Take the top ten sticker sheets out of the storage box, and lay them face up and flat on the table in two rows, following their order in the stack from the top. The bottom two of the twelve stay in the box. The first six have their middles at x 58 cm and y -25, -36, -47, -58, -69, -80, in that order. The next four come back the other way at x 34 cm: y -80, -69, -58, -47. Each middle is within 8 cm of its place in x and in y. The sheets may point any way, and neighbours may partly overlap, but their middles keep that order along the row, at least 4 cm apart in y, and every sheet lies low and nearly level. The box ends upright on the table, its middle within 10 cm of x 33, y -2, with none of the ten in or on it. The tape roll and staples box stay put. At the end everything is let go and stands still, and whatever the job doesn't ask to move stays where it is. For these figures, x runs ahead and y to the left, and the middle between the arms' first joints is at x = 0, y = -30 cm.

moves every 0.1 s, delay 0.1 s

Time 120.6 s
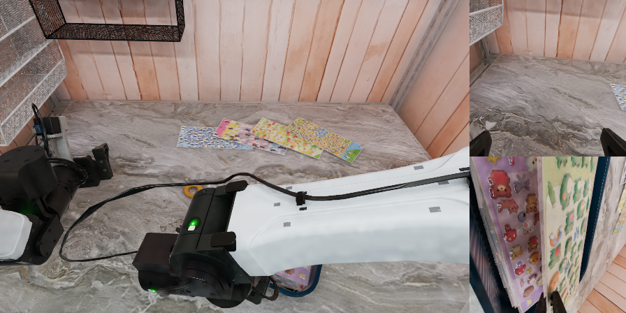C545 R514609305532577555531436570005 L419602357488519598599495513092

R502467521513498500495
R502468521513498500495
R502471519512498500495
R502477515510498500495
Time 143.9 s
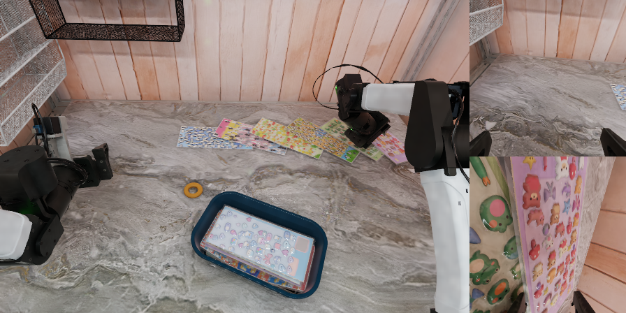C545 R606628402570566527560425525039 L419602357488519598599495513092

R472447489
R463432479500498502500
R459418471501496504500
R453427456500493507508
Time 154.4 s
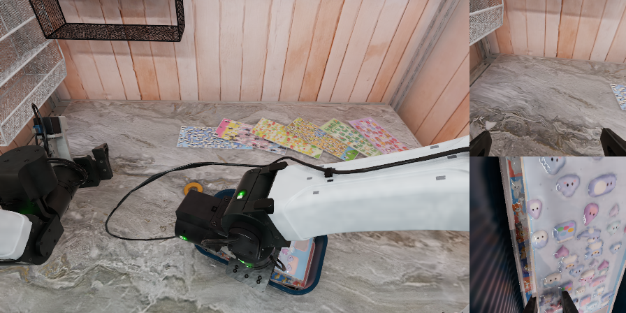C545 R513623307516593534538463585018 L419602357488519598599495513092

R502501497513501491500
R502499498512501492500
R502497498510501493484
R502497497510501493485
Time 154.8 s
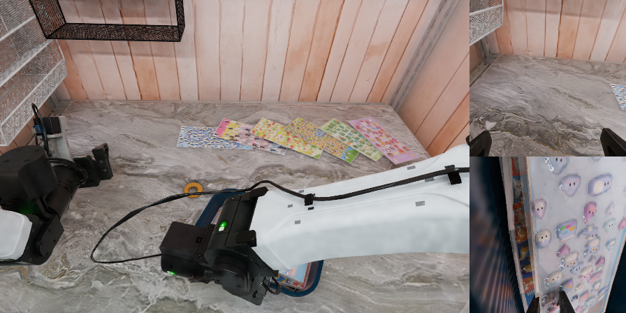C545 R513623306522585547535448578013 L419602357488519598599495513092

R501494497509501494489
R499491497508501495490
R499487499506500496491
R499482501506500497491
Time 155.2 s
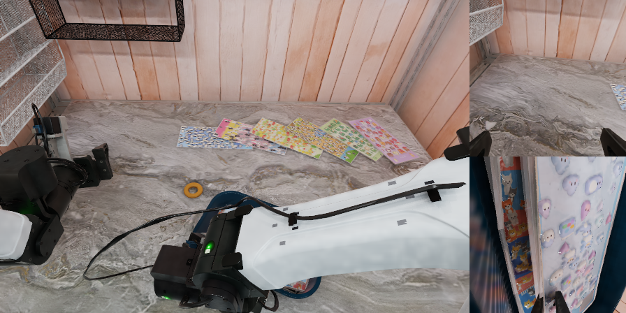C545 R514622305527580554533440573009 L419602357488519598599495513092

R498478502506500498492
R497474503506500499492
R496466507508500499492
R496460510510499500493
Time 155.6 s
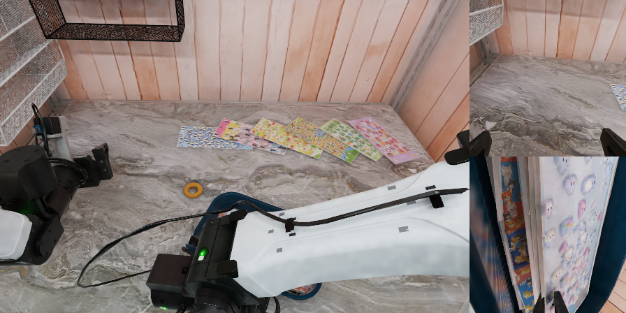C545 R515620303530579554531438572007 L419602357488519598599495513092

R497453514511499500494
R498447517513498500494
R498444519514498500495
R499443521514498501495
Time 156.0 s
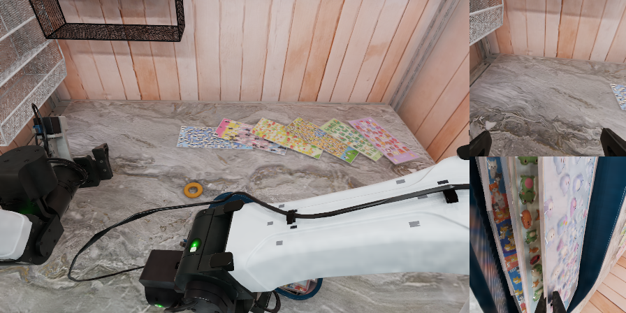C545 R515614303533577555529436571005 L419602357488519598599495513092

R499452519513498502496
R498461517512498503496
R497468515511498503496
R495471514511498504496
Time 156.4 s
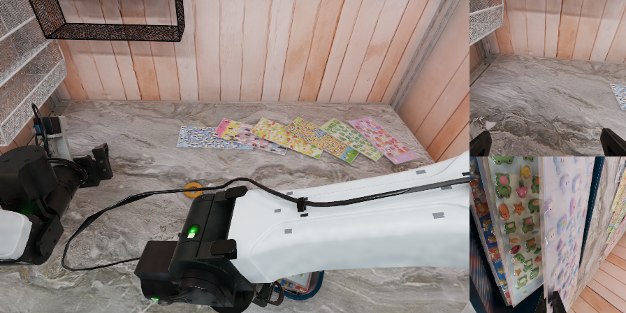C545 R516608304534574557527434570005 L419602357488519598599495513092

R494471514511498505496
R494472514511498505496
R494474513510499505496
R497481511508499503496
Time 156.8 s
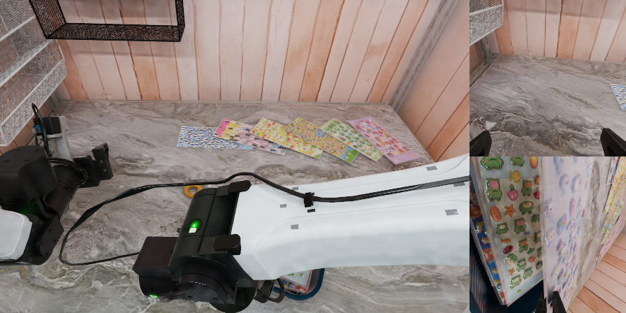C545 R515604306532573560528432568005 L419602357488519598599495513092

R499490508505499501496
R501498505
R501500502
hold
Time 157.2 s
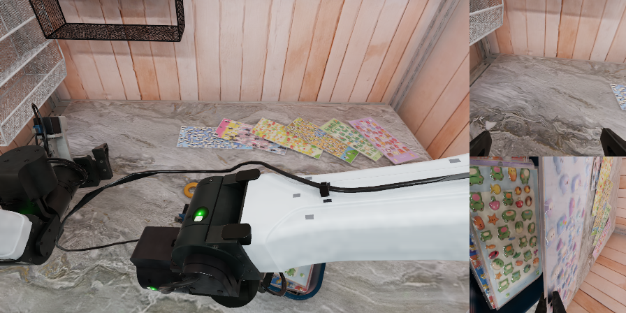C545 R514600308530570565529429564005 L419602357488519598599495513092

R500502500
R500502499
R500502499
R500502499
R500502499
R500502499
R500502499
R500502499
R510503503500503500496
R519504507500506500496
R536505513500511500496
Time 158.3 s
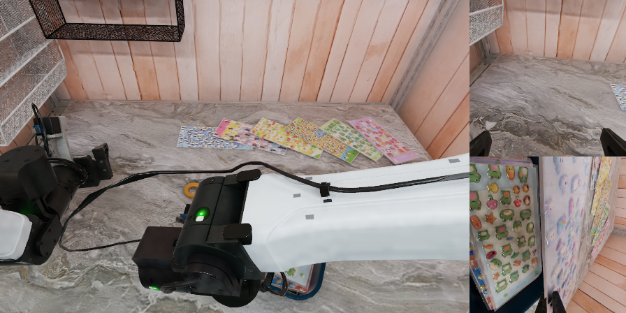C545 R516601308532570564528428564004 L419602357488519598599495513092

R546505518501514501496
R560507523502519501496
R568508527502521501496
R573509530503523501496
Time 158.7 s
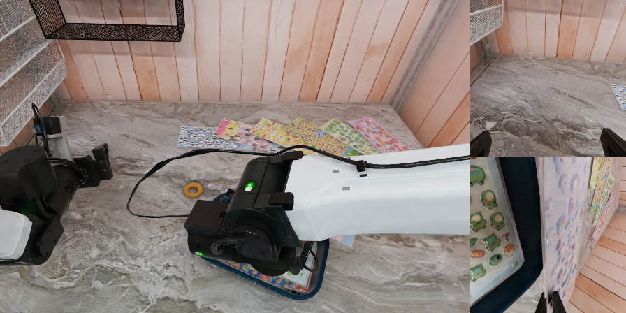C545 R533603315544569558537428559004 L419602357488519598599495513092

R574509531504523501496
R572508533504521500496
R571509534504520499496
R571509536504519499496
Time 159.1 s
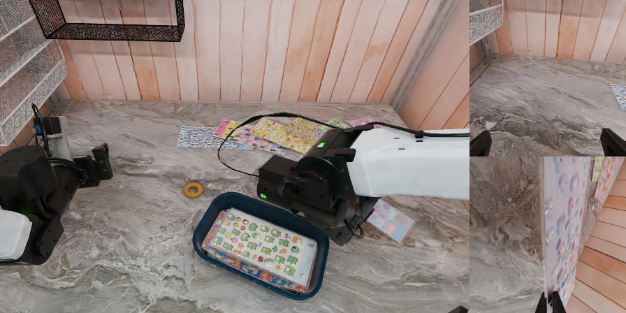C545 R561606324559569543553427544004 L419602357488519598599495513092

R572509537504519498496
R572508539504518498496
R572508540504517498496
R568518539503515497496
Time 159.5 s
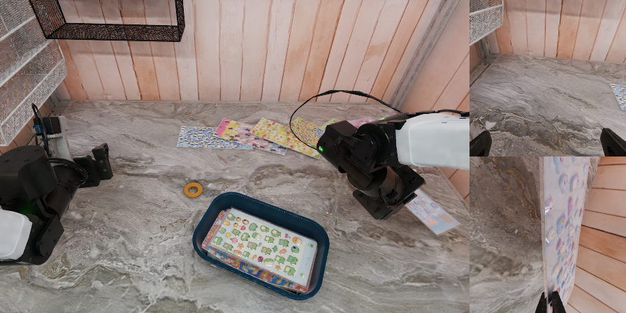C545 R587609333569568526562426526004 L419602357488519598599495513092

R563526539502514497496
R543535535503507498496
R527539531505503498496
R513533525506499499496
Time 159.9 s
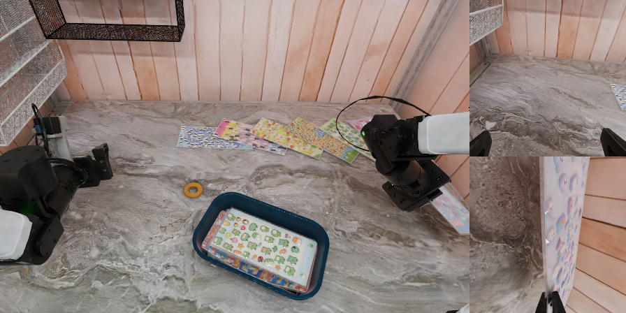C545 R608618340574567511565425516004 L419602357488519598599495513092

R506531518505498499496
R503520512504498499536
R501511510504499499536
R500506508503499499525
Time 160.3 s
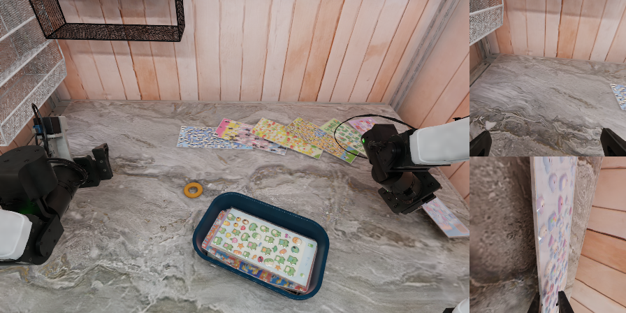C545 R610626343574566514564425515026 L419602357488519598599495513092

R500505506
R500506504
R500506503
R500506502
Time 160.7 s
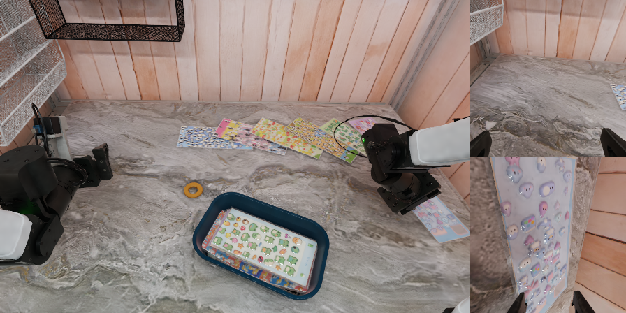C545 R610626345574565516564424514038 L419602357488519598599495513092

R499504501
hold
hold
hold
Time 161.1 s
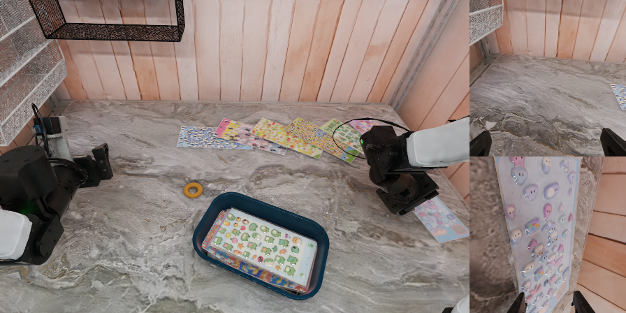C545 R610627345575565515563424515038 L419602357488519598599495513092

R492491498
R484482497
R476461496
R472441497
R459432490501497504506
R446436478496492508506
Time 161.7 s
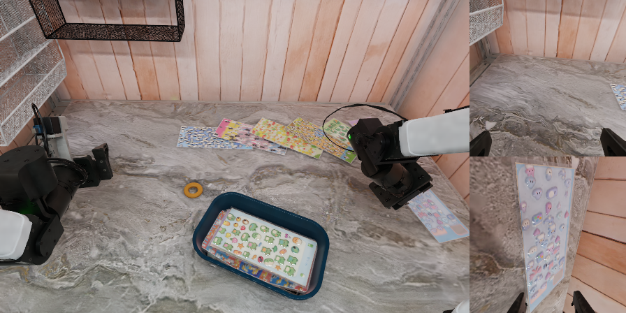C545 R602618345574565517563424517040 L419602357488519598599495513092

R431459462488485512512
R423480454483481516509
R420492450481479518513
R419495451480479519509
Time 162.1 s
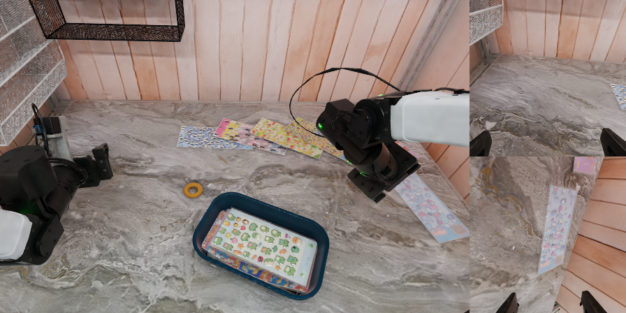C545 R579606339563572527563431535054 L419602357488519598599495513092

R417493453481479520513
R416492454482479521509
R416493454481479521513
R416494454480479520509
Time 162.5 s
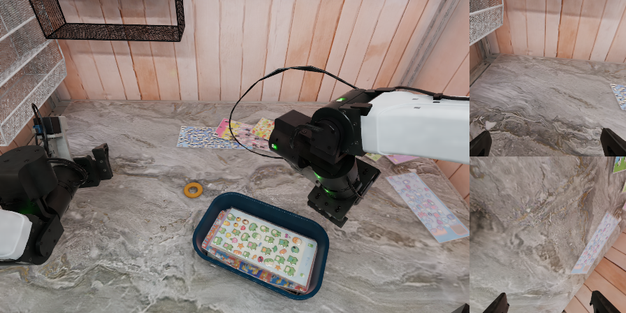C545 R552605326542586529559449563070 L419602357488519598599495513092

R417495455480478519512
R419498455479477518508
R433503460481480515509
R444507467483483513505
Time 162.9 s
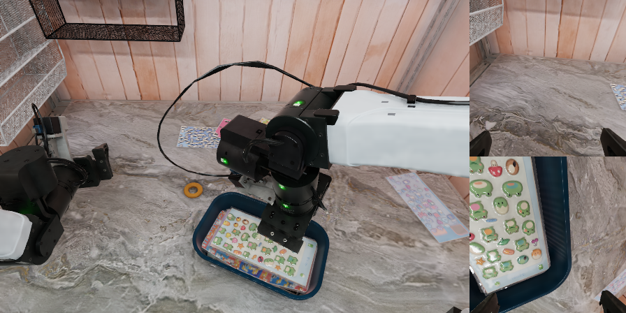C545 R525605315520595523547470583085 L419602357488519598599495513092

R465513478488490509500
R479517488492494507500
R488511493495497506500
R494507493495498504500
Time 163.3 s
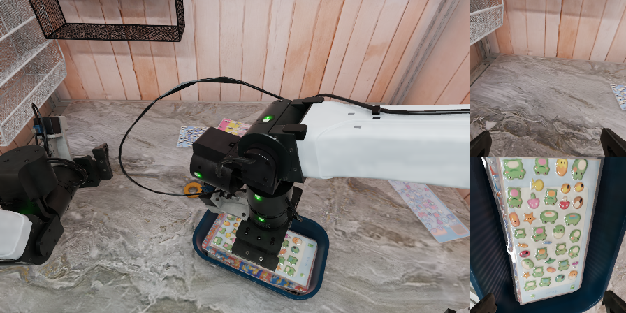C545 R516609310512598517540480590088 L419602357488519598599495513092

R495502494496499503500
R496500494496499502500
R497500493496499502500
R498500493496499502500
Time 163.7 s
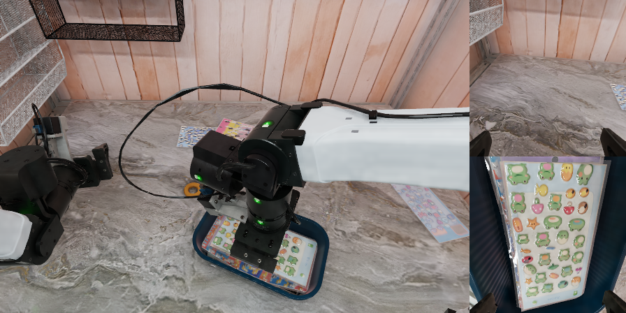C545 R515610310510598516539481590088 L419602357488519598599495513092

R498499494496499501500
R499499496497499501500
R500499497
hold
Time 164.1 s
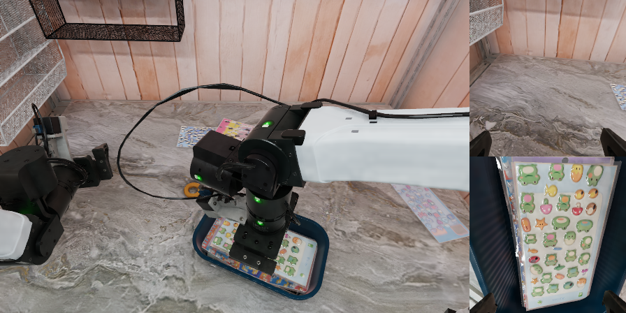C545 R514610308509599513539485591088 L419602357488519598599495513092

hold
R501498500
R501498500
hold
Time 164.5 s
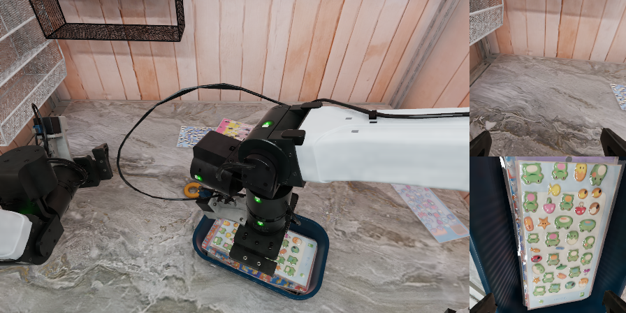C545 R514610308509599512539485591088 L419602357488519598599495513092

hold
R499499502
R499499502
R499499501
R500505502
R501512503501501501500
R503522504
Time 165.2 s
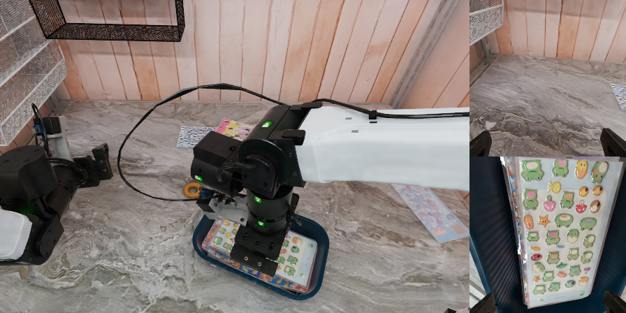C545 R514611308509599512538485591088 L419602357488519598599495513092

R505531504501502501500
R505533505
R501531507502502502500
R498526506502501502500
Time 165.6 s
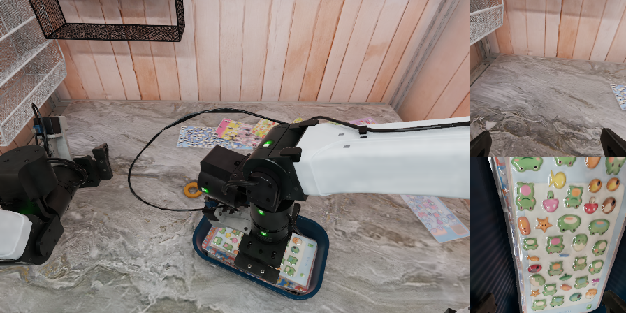C545 R516618308509599512540485591088 L419602357488519598599495513092

R498522505
R499516504
R500511503
R501509502
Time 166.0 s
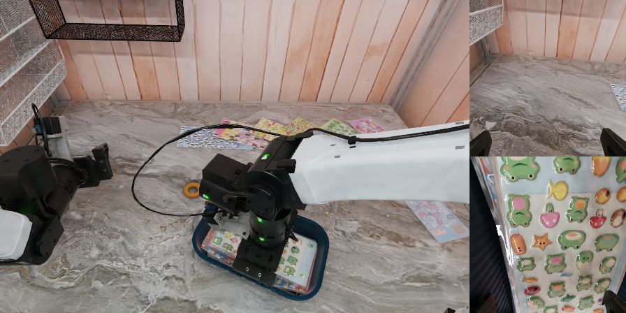C545 R515622309507599513540485590088 L419602357488519598599495513092

R503509501
R503509501
R504509501
R504507500
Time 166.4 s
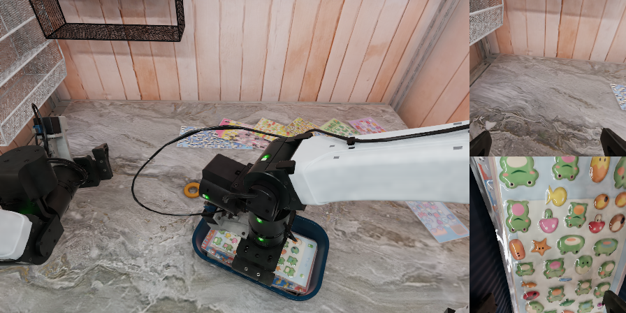C545 R515623309507599513540485590088 L419602357488519598599495513092

R503504500
hold
hold
R500501499501500499500
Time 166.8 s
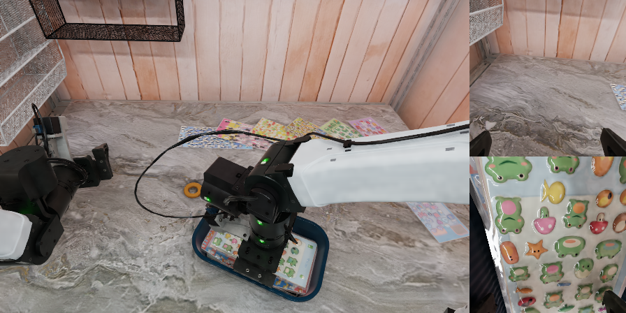C545 R516624309508599513540485590088 L419602357488519598599495513092

R500500499503500498500
R500500500505500498485
R501499502506501497485
R501499503507501498481
R501498505507502498489
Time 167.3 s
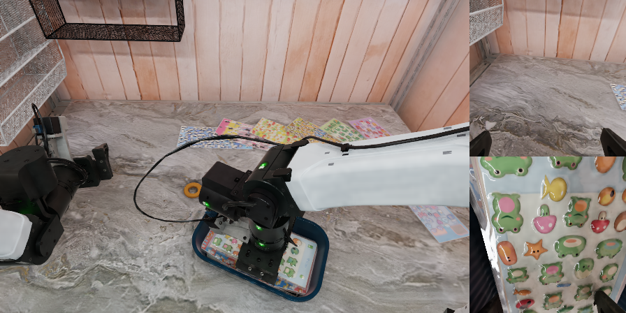C545 R516625309510598517539481590072 L419602357488519598599495513092

R501499504506502498485
R500498502504502499491
R500498502503502499495
hold
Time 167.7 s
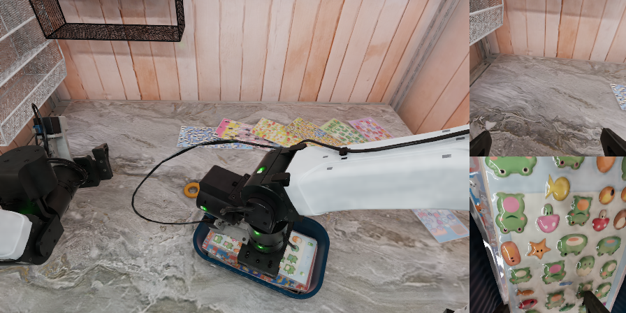C545 R517625310512597521538477589056 L419602357488519598599495513092

hold
hold
R499499499
R498499497
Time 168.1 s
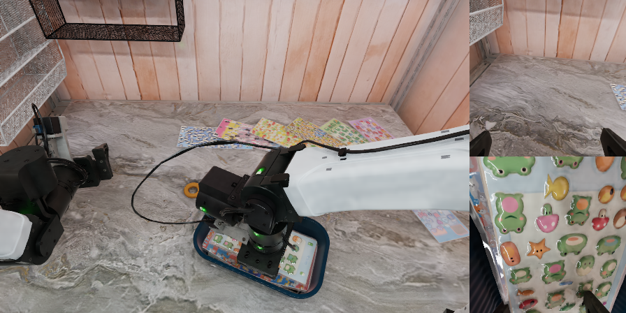C545 R517625310512597521540475589056 L419602357488519598599495513092

R496498493500500500479
R495497489500500501479
R495500489499500501482
R496504489497500501491
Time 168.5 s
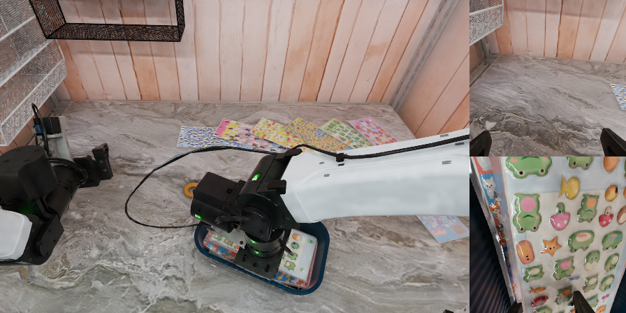C545 R516624310514596526539471587037 L419602357488519598599495513092

R497505490496500502493
R497505491495500502495
R497506492494500502495
R497505492494500502500
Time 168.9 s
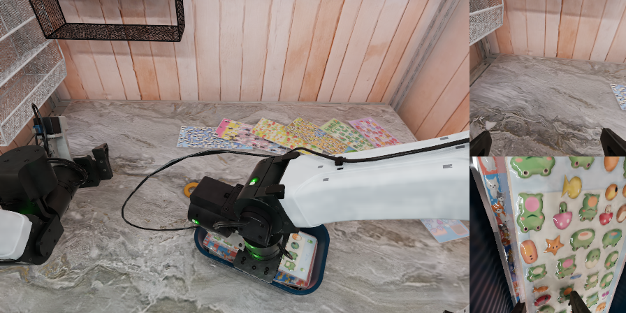C545 R516624309514595527539469587033 L419602357488519598599495513092

R497505492494500502506
R497505492494500502500
R497505492494500502500
R497505492495500502500
R497505491495500502500
R497505492495500502500
R498505492495500502500
R498505493495500502500
R498505493495500502500
R498505493495500502500
R497502491495500502508
R496500490495500502500
R496500490495500502500
R497500490495500502500
R497501490495500501505
R497502491495500501500
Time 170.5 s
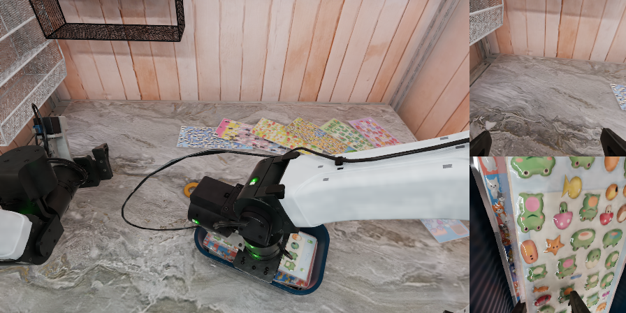C545 R516624309514595527539470587033 L419602357488519598599495513092

R497503492495500502500
R498504492495500502500
R498504492495500501500
R498504492495500501500
R498504492495500501500
R498504492495500502500
R498504492495500502500
R497504492495500501500
R498504492495500501500
R498504492495500502500
R498504492495500501500
R498504492495500501500
R498504492495500501500
R498504492495500502500
R498504492495500501500
R496501489495500501509
R495497487495500502500
R495495486495500501507
